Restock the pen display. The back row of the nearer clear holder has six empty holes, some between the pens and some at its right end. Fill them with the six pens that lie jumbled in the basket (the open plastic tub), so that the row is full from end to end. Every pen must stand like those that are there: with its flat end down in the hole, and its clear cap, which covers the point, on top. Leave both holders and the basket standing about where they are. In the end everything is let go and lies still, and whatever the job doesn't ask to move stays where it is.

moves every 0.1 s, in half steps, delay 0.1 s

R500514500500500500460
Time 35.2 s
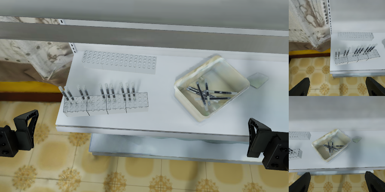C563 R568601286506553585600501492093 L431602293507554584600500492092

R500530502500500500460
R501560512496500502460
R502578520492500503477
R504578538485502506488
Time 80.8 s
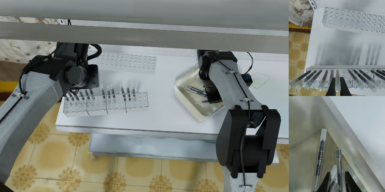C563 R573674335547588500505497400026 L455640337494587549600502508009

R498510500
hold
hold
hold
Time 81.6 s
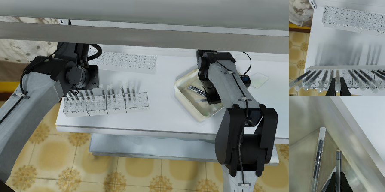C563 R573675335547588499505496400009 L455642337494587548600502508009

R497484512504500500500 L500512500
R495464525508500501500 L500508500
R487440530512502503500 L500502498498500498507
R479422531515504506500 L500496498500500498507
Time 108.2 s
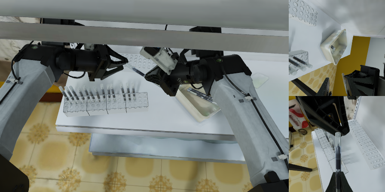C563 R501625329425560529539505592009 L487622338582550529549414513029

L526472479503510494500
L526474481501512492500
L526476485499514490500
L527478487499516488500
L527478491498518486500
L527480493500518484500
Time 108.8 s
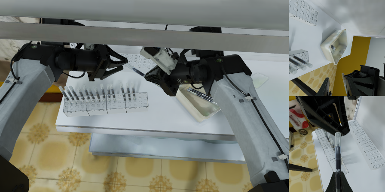C563 R501624329424559528539506592009 L487622338581551528549414513029

L527480493500518484500
L525482491500518486500
L525480491502516486500
L525480491503516488500
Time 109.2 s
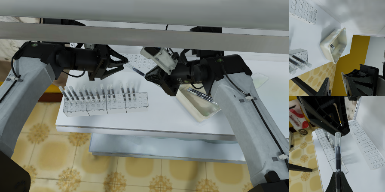C563 R501624329424559528539506592009 L487622338582550526548413513029

L525482489501514488500
L525482491503514488500
L525482491501514488500
L525482489501514488500
L525482489501514488500
L525482489501514488500
L525482489501514488500
L521480491501514488500
L517478492503514488500
L509472495505512489500
L502466498505510491500
L494462501507508491524
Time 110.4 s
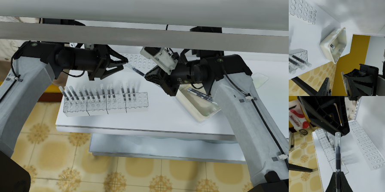C563 R500624328424558528538506592009 L487621338582550526549414513029

R500504504 L489460505509506493524
R502506502 L487464506509504493511
R502504498 L480466516512500497500
R500504498 L482470516512500499500
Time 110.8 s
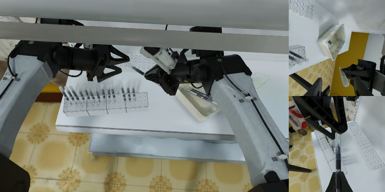C563 R501624329425559529539504592009 L487619336585548522547412513052

L484470518512498499500
L484474518510498499500
L484476518510498499500
L484476520510498499500
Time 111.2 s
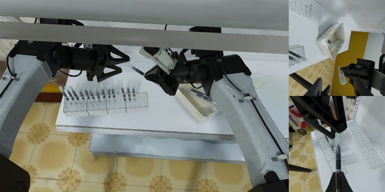C563 R500624329425559529539504592009 L488619336585548522547412512052

L482476520510496499500
L484484516506496499500
L489496511
L497498506
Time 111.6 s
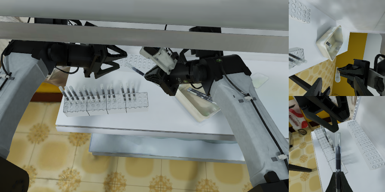C563 R501625329425559529539505592009 L486616337585547525546412509052

L498502504
L500506502
L500506502
L500506502
L500506502
L500506502
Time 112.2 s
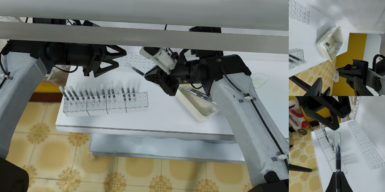C563 R501625329425559529539505592009 L486615338585546525546412509052

hold
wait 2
L504504500
L508506499
L517512494500500502500
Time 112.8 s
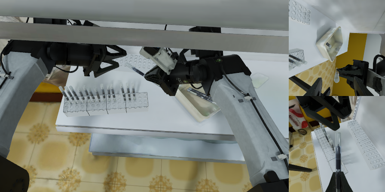C563 R501625329425559529539505592009 L486615338585546525546411508052

L525520489
L530528480
L535526474492500503500
L527514475494500503476
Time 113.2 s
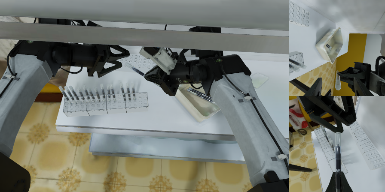C563 R501625329425559529539505592009 L488618339585546526546411507052

L518502478498498502476
L510496481500498502489
L506492479
L506486481
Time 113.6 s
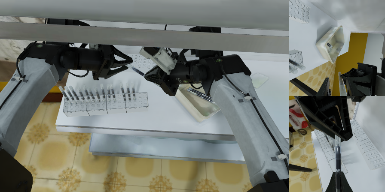C563 R501625329425559529539505592009 L491621338585547524546412509029

L506486481
L506486481
L506486481
L504486485
L501492492
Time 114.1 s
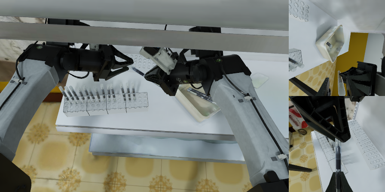C563 R501625329425559529539505592009 L491620336585547525546412509029

hold
L500506498
L500504500
hold
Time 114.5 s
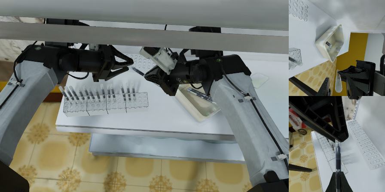C563 R501625329425559529539505592009 L491619336584547525547412509029

hold
hold
L500500500500500500477
L500500500500500500477
L500500500500500500492
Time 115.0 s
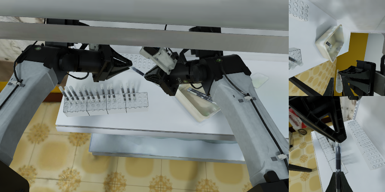C563 R500625329425559529539505592009 L491619336584547525547412509009

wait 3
R500498500
R502498500
R510492497500500500518 L500500502
R519484494500500500518
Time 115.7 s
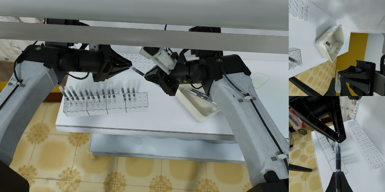C563 R500625329425560528539506592015 L491619336584547525547412509009

R538482498502502498511 L500506516506494513500
R553484506504502496500 L499512528513490525500
R575500525507506489500 L491518545521484544500
R583516541506506483500 L483520560531480559500
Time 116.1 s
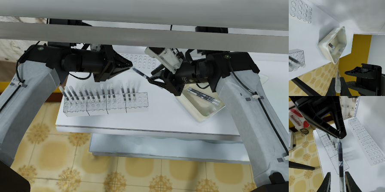C563 R507622329426561528541507591025 L492621337579554530555417508009

R599548553501508476500 L467526566539476574500
R614570559500510470500 L453540566538472586500
R632582559500510464500 L435542550537470592500
R645586553499510460500 L424530539537470596500
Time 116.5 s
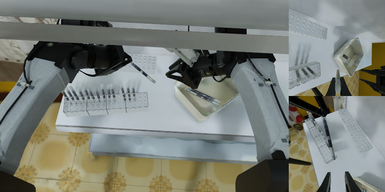C563 R522630337434569529546507588025 L489623343551571549581441500009

R652588545497506458500 L418518520535470591500
R655590534495504458500 L413506500532472585500
R649588521493500461500 L425494493526476565500
R644588509492498463500 L437484493520482550500
